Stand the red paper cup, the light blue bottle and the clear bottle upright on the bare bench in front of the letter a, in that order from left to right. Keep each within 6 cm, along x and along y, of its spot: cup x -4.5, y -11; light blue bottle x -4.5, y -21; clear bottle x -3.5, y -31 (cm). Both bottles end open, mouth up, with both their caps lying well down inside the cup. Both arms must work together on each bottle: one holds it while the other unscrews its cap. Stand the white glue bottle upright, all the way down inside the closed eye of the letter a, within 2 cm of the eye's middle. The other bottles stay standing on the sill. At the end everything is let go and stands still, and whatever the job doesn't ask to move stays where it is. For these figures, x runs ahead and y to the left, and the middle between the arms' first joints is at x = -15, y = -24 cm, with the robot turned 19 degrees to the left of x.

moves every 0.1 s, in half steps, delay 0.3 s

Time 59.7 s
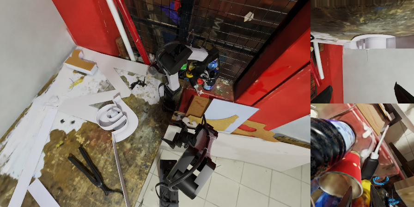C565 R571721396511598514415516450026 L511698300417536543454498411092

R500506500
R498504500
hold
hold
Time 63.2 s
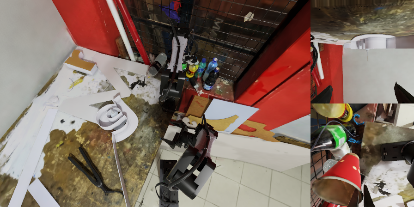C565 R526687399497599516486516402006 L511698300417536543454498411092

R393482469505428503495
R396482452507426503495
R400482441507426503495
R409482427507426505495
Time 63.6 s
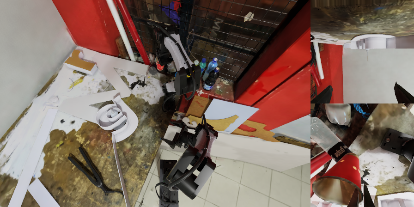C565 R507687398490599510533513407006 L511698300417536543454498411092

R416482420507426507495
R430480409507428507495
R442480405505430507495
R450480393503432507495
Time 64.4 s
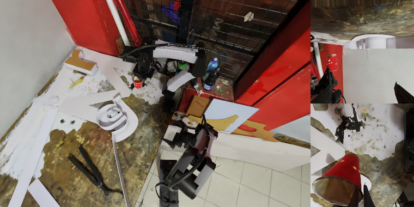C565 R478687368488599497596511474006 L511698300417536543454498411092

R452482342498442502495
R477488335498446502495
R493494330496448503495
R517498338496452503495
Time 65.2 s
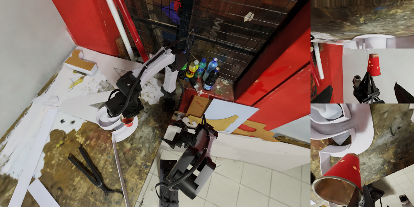C565 R468688314497600492587506548006 L511698300417536543454498411092

R558532394494470499495
R535546437494484499495
R518554464494494501495
R509558492
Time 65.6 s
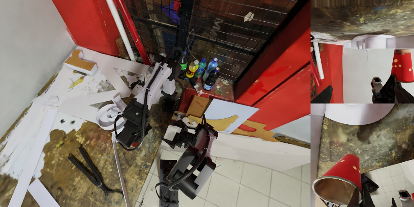C565 R478694291501600493572504569006 L511698300417536543454498411092

R509558504
R507544503
R507536503
R507524503
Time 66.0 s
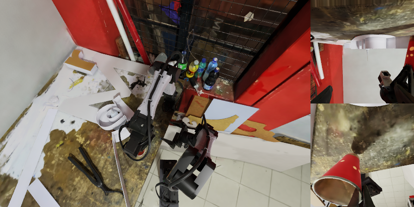C565 R480703284500599490569508572006 L511698300417536543454498411092

R507518503
R504510501
R504506499
R504504499
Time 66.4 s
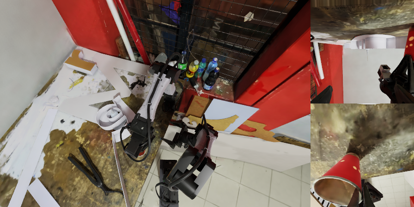C565 R480709284500600490569507572006 L511698300417536543454498411092

R504504499
R504504499
R504502499
R504502499
R504502499
R504502499
R504502499
R504502499
R504502499
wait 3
R502502500500500498517
R500502502500500498517
R500500500500500500512
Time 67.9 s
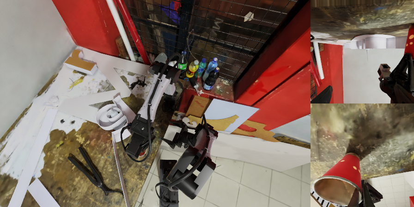C565 R481710284501600490569507572006 L511698300417536543454498411092

hold
hold
hold
hold
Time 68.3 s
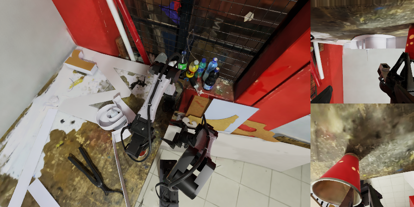C565 R481710284501600491569506572021 L511698300417536543454498411092

hold
R498482500
R498464502
R492428510
R481392516495502505500
R455388541494506511500
R434394571493508518500
R417408613498512525500
R412418638505512528500
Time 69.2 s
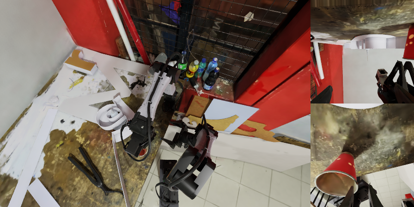C565 R482703288504600496569500572021 L511698300417536543454498411092

R427430664511510526500
R444446679521510525500
R467454685524508522500
R482456688528510519500
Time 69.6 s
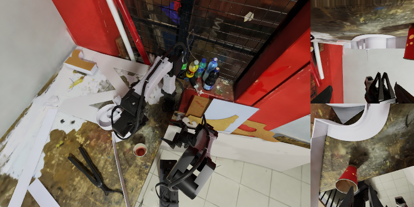C565 R470690306496600496577506564021 L511698300417536543454498411092

R505458690532510517500
R521462689533510514500
R536466682533514512530
R543468675534518510530
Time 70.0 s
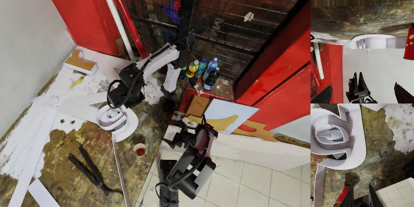C565 R466683336488599508584505555021 L511698300417536543454498411092

R545466679534534510514
R547464687534546510500
R569460686536558510500
R590458679538560505500
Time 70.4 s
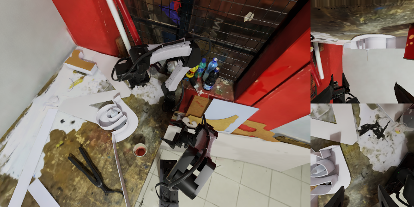C565 R471678365486596523591504541051 L511698300417536543454498411092

R617454657539564501500
R638454639537564493500
R656454605536562487500
R663456577533560482500
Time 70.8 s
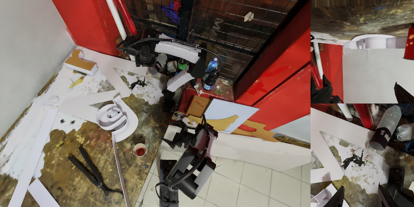C565 R484672395493591542600507501051 L511698301417536543454498411092

R675454543528562474500
R685454519525566471500
R685452488520568468500
R682452462516570465500
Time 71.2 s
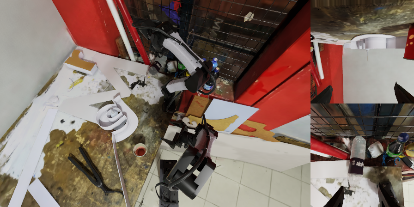C565 R510665413515583554592509461051 L511698301417536543454498411092

R672472462511568461500
R666492471509566462500
R661528482499562464500
R660554486493558465500
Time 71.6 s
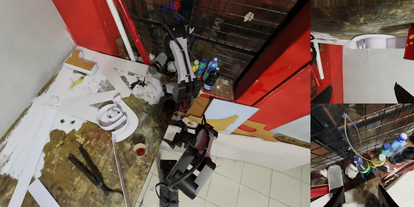C565 R541657411548572550566508425051 L511698301417536543454498411092

R641566480489548472500
R621570471483540477500
R589560477483526485500
R566554486484514491500
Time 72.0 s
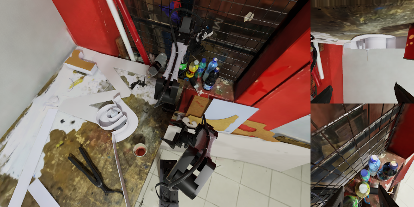C565 R569661411576557533533510406051 L511698301417536543454498411092

R543534492489506494500
R527526493491502498500
R513512495494500499500
R507504495
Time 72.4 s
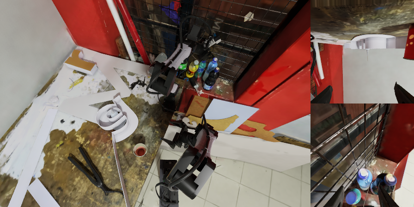C565 R584672410583553518519504402051 L511698301417536543454498411092

R505498493
R505496493
R505496493
R503496493
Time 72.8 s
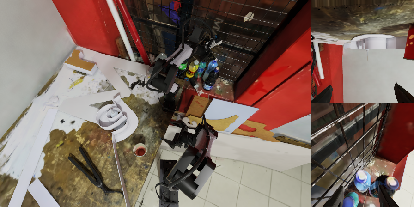C565 R586675410583553516518501402051 L511698301417536543454498411092

R503496493
R503496493
R503496493
R505496493
R503496493
R501496496
R499496496
R499498496
R501498496
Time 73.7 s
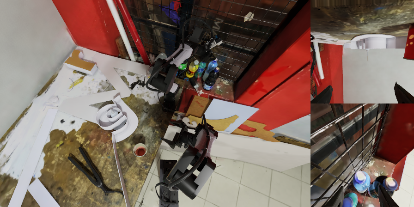C565 R587675410583553516518500402051 L511698301417536543454498411092

R499496496
R502494498
R500494498
R500496498
R500494498
R500494498
R500496498
R500494498
R500496498
R500496498
R506508501500492498500
R513520504500484498500
R519538505498486500500
R520542509496488501500
R520542510496490503500
R516540509494492503500
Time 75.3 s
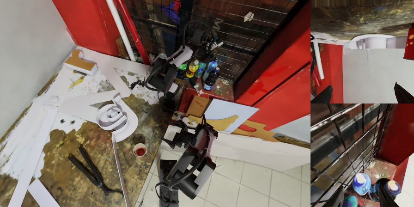C565 R589677410584552518521501402051 L511698301417536543454498411092

R514532508496494503500
R511524506496496503500
R511520502
R509518502
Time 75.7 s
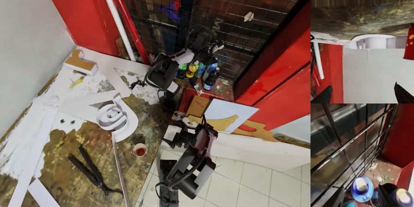C565 R592683412583552521524501403051 L511698301417536543454498411092

R509518502
R509518502
R508518501
R506512499
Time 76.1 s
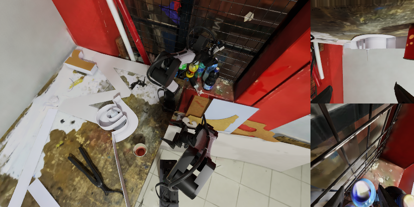C565 R594686412583552521525500403051 L511698301417536543454498411092

R502508500
hold
hold
hold
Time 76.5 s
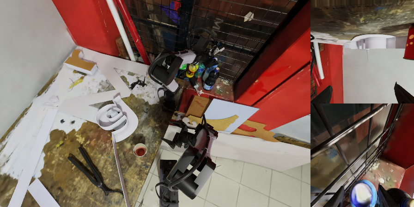C565 R595689413582553521525500403051 L511698301417536543454498411092

R500502500500498500466
R502502498500498500466
R502500498500498500484
R500500498500500500490
R500500498500500500490
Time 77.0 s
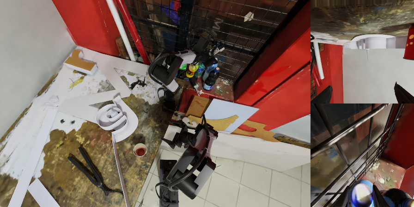C565 R596689413582553522525500403031 L511698301417536543454498411092

R500500498500500500490
R498492498
R498486500
R496468503
R495450505
R497422507
R500396510507502493490
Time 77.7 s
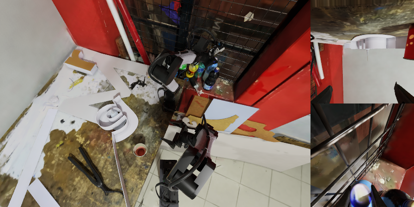C565 R596689413582553522526500403028 L511698301417536543454498411092

R504366511510502490490
R504352509512502488490
R503348507512504488490
R501350506512504488490
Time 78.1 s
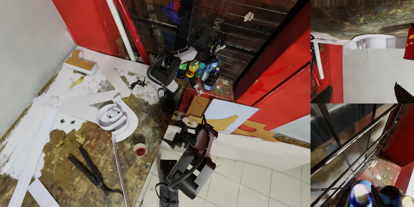C565 R594684412579558520527496404028 L511698301417536543454498411092

R501350504512504488490
R502352502510504490490
R495362497509502492490
R486368490509500492490
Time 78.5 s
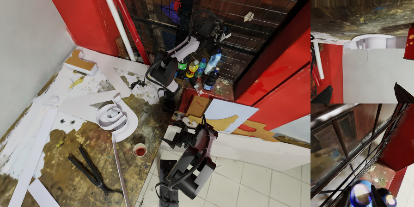C565 R594665413580557521527497404028 L511698301417536543454498411092

R457388467509492492490
R432404452509484492490
R400418431509472492490
R380414423512464490490
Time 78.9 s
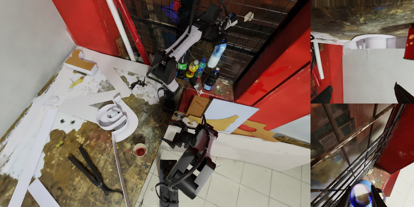C565 R593647412580556521527497404028 L511698301417536543454498411092

R364430446513446492490
R359448473511434492490
R361472518507420495490
R362486548506412497490
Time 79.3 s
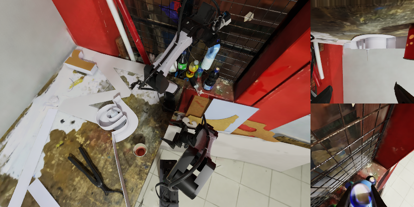C565 R576638401576556532540498408028 L511698301417536543454498411092

R356498569506404499490
R350504571504402499490
R344510556502402500490
R343512541502404500490
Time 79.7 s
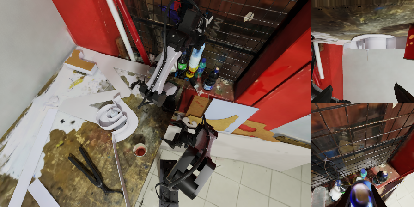C565 R553635404558553562574500432028 L511698301417536543454498411092

R344508517504410501490
R347508496504414501490
R348508469504412501490
R350510451505414503490
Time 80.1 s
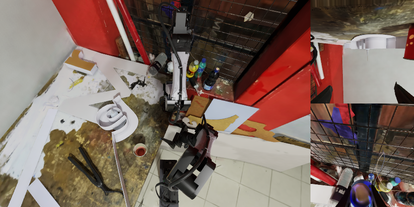C565 R525637416512553584599500485028 L511698301417536543454498411092

R360510424503412504490
R369510408503414504490
R391508394501418504490
R405508385501422506490
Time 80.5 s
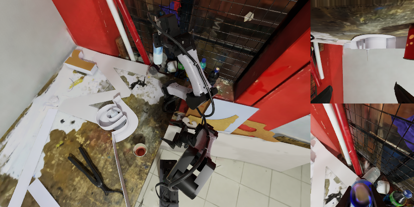C565 R494640411464553577590500543028 L511698301417536543454498411092

R424508368501420506490
R438510351499418506490
R462510340499416504490
R478512337499418504490
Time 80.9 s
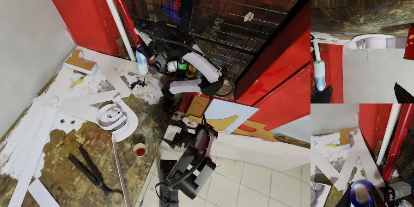C565 R471643391429553546554499584028 L511698301417536543454498411092

R495516344497424505490
R505520351497430505490
R521528350496434503490
R530534346496434501490
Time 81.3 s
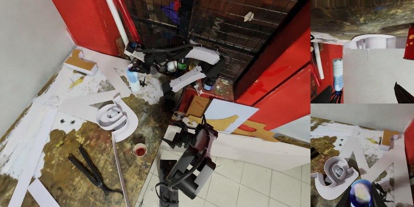C565 R462647359415553501501499600028 L511698301417536543454498411092

R551540350498438500490
R566544353500438498490
R582544373500444498490
R588540392498450500490
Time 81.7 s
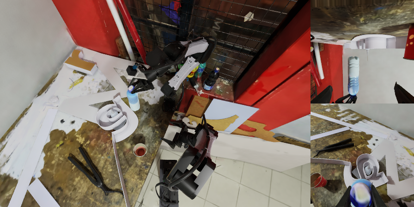C565 R465652329423552462456500590028 L511698301417536543454498411092

R574548425498462500490
R556556451498474500490
R529562478500490498490
R511558496
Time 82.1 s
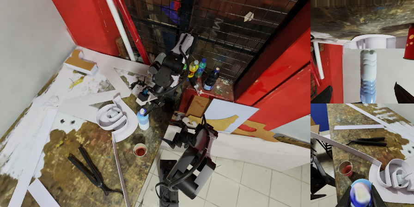C565 R480660304443552436425500567028 L511698301417536543454498411092

R501542504
R501528504494504501490
R500508502492504501490 L466506504500490500500
R499502504494504501490 L433512510500480500500
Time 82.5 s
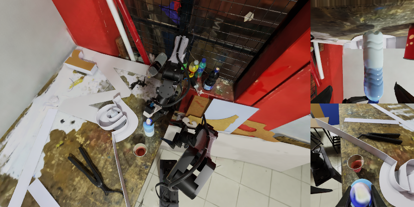C565 R486673299450555433419499559028 L511698301417536543454498411092

R499498504 L402512510495474505500
R499498504 L391510506487476508500
R499496504 L391510506482478512500
R498496502 L392512502478480510500
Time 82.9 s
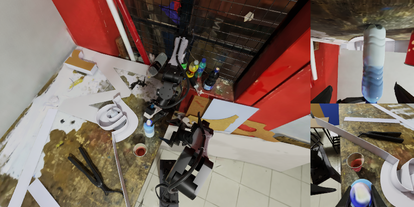C565 R486676299450553432419499559028 L506700303416538538461505408092

R498496502 L428508495476488511500
R498496502 L463504487473498509500
R499496504 L488504490483502505500
R499494504 L490504492489500504500
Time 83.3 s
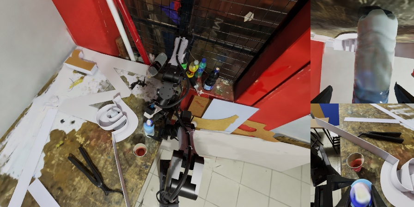C565 R486676299450553432419499559028 L489702306411537525476507403092

R499496504 L490504492494498503500
R498496502 L490504492
R498496502 L490504492
R499496504 L490504492
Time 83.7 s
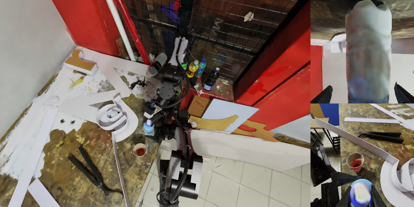C565 R486676299450553432419499559028 L488702306410537523475499403092

R499494504 L490504492
R499494504 L493502493
R498496502 L493502493
R498496502 L493502493
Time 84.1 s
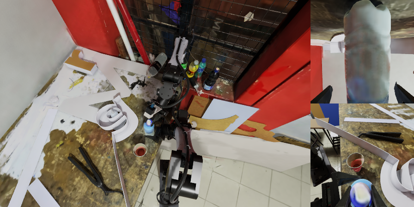C565 R486676299449553432419499559028 L487702306410537523475499403092

R499494504 L495502493
R499494504 L495500495
R499494504 L495500495
R498494502 L495500495
R498496502 L495500495
R499494504 L495500495
R499494504 L495500495
R498494502 L495502497
R498496502 L497502496
R499494504
R499494504
R499494504
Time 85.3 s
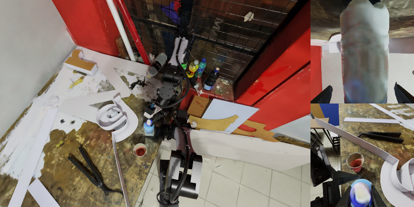C565 R486676299449553432419499559028 L486702305410537522476498403092

R498496502
R498496502 L500502498498500500460
R499494504 L500500500498500500460
R499494504 L500500500498500500470
R499494504 L500500500500500500488
R498494502 L500500502500500500491
R498496502 L500500502500500500492
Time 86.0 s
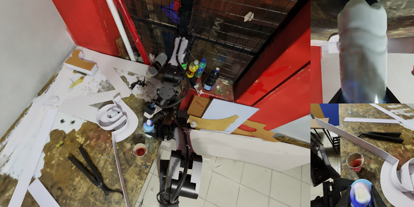C565 R486676299449553432419499559028 L486702305409537521476498403051

R498494502 L500500502500500500492
R499494504 L500500502500500500492
R499494504496504499540
R499494504496504499540
R500494502498504498523
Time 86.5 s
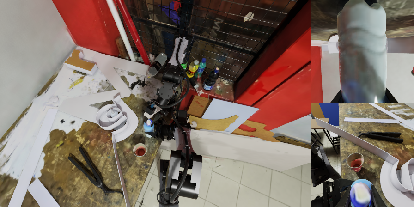C565 R486676299449553432419499559028 L486702305409537521476497403049

R500496502
R499494504
R499492504
R499492504
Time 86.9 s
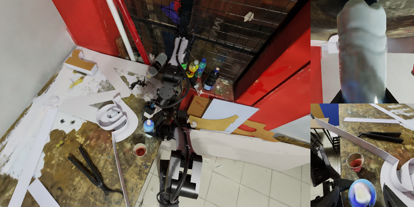C565 R486676299449553432420499559067 L486702305409537521476497403049

R499490504499508492500
R501488504503514483500
R501478504510526466500
R498458498507536452500
R497446493504544444500
R500448490503546440500
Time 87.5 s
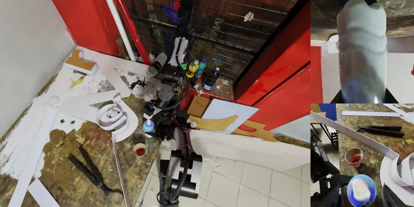C565 R486680300451561438421500562067 L486702305409536521476497403049

R502454489501554439500
R506460489500560437500
R506464489496576444500
R504472487492590449500
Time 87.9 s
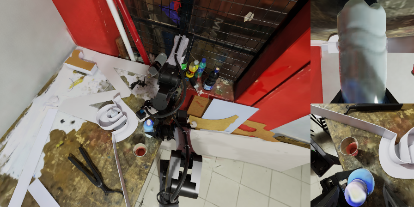C565 R485679302461583459437508577067 L486702305409536521476497403049

R502478489492606455500
R501482492494616458500
R499484492495618462500
R499486492496616466500
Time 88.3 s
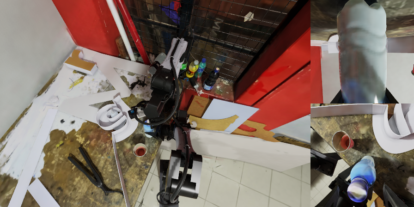C565 R486678303476594478472515595067 L486702305409536521476497403049

R499486492498614466500
R501486494500614465500
R501486492497596472500
R504486489496576480500
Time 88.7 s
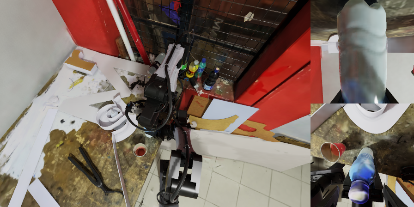C565 R486679305487599493528510595067 L486702305409536521476497403049

R505486493496548489500
R503486493497530494500
R501486496497516496500
R499486496498510498500
